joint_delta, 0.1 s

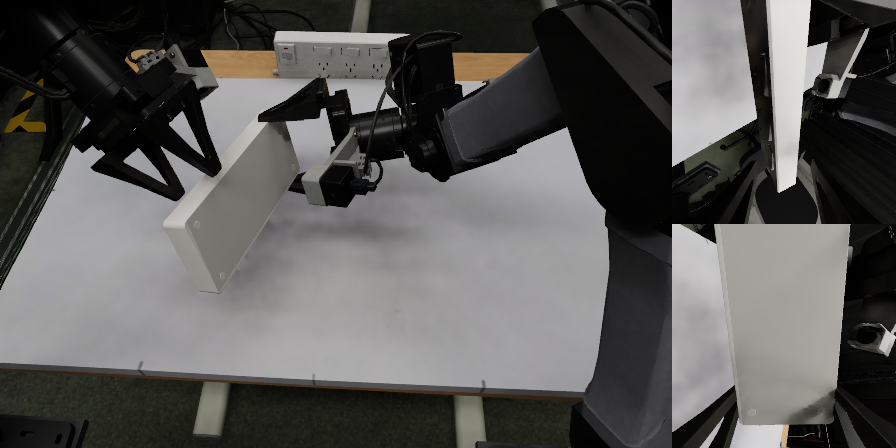R joints 25 114 57 28 -67 -99, 325 16 118, -8 98 -18, 30 20 93, 88. L joints -25 98 88 -83 45 -14, 220 79 198, -34 -61 -72, -3 -75 66, 57. Camera -76 -89 552, 57 6 -82, 6 -100 -4

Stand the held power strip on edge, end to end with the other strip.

R500500500500500500459 L502538533505500501499
